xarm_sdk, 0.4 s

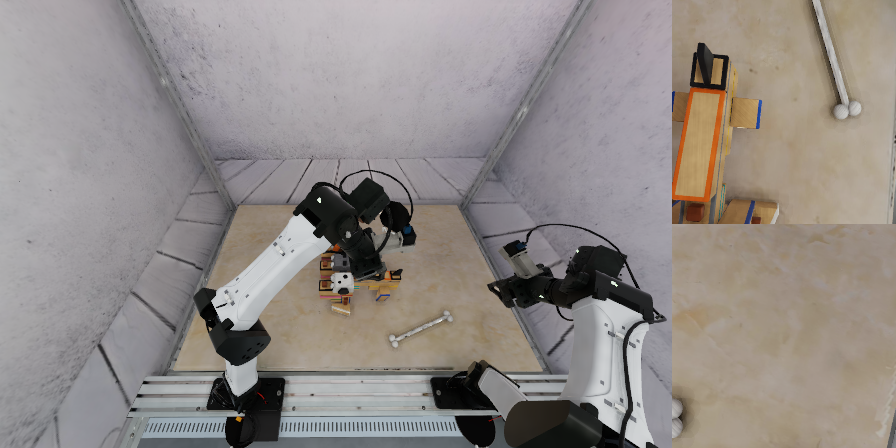R 228 -398 231, 58 5 -81, 32 -93 17, 83. L 223 -36 317, 1 -50 -87, -99 -10 4, 53. Camera -43 62 784, 65 0 -76, 0 -100 0
right.set_servo_cartesian([227.8, -398.2, 230.9, 168.5, -33.8, 25.1])
right.set_gripper_position(769)
left.set_servo_cartesian([222.6, -36.3, 317.0, 177.1, -29.7, -82.6])
left.set_gripper_position(485)

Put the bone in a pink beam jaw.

right.set_servo_cartesian([230.2, -397.1, 235.3, 168.6, -34.9, 25.2])
right.set_gripper_position(774)
left.set_servo_cartesian([207.7, -85.7, 263.1, 177.7, -19.6, -75.7])
left.set_gripper_position(482)
